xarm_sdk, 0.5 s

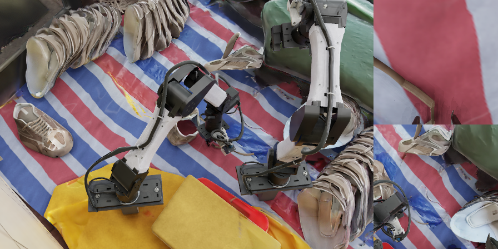R 272 -268 460, 48 2 -88, 0 -100 -2, 92. L 221 -70 24, -13 1 -99, -44 90 7, 25. Camera -424 108 1232, 52 -7 -85, -12 -99 1
right.set_servo_cartesian([271.8, -268.3, 459.9, -178.4, -28.8, -0.7])
right.set_gripper_position(850)
left.set_servo_cartesian([220.8, -70.3, 23.5, 176.0, -6.5, -153.7])
left.set_gripper_position(233)

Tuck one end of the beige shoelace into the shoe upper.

right.set_servo_cartesian([271.8, -268.3, 460.0, -178.5, -28.8, -0.7])
left.set_servo_cartesian([227.4, -82.4, 35.4, 174.2, 4.0, -154.4])
left.set_gripper_position(237)
